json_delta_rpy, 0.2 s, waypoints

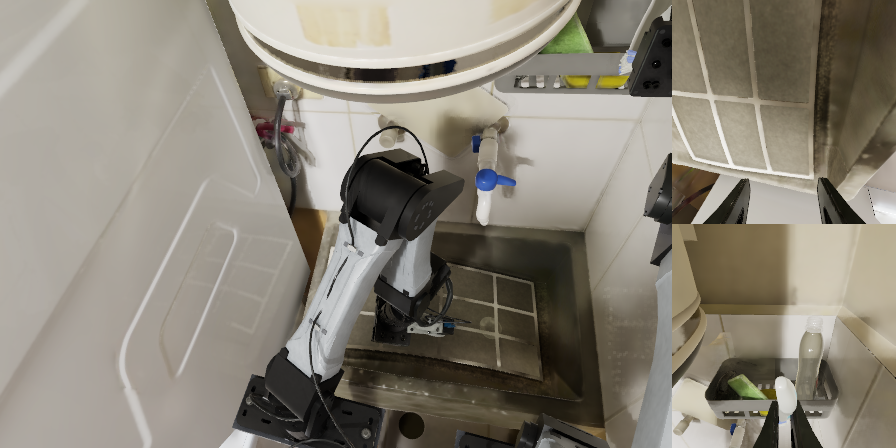R 348 -176 694, 99 9 -6, 9 -100 0, 10. L 244 108 66, 17 28 -94, -97 -11 -21, 50. Camera -108 -26 969, 51 27 -82, 28 -95 -14

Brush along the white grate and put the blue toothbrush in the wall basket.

{"right": {"position": {"x": 7.5, "y": -1.7, "z": 19.6}, "rotation": {"roll": 0.6, "pitch": -2.4, "yaw": -0.1}, "grip": 0.00}, "left": {"position": {"x": -7.1, "y": 3.0, "z": -3.9}, "rotation": {"roll": 0.9, "pitch": 0.4, "yaw": -0.3}, "grip": 0.56}}
